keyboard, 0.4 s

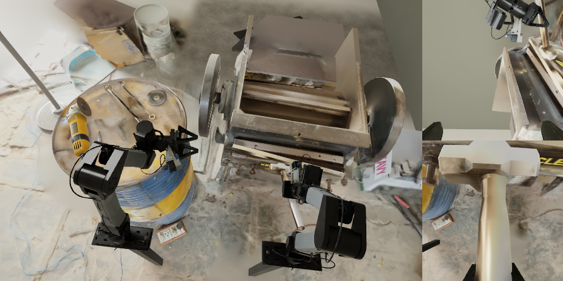R 345 1002 381, -9 89 44, 99 12 -4, 27. L -42 803 474, 100 1 -4, -1 100 -3, 92. Camera 988, 2 85 52, 100 -2 0

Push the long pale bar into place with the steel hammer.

R> a1 r1 w1 x27 L> x1
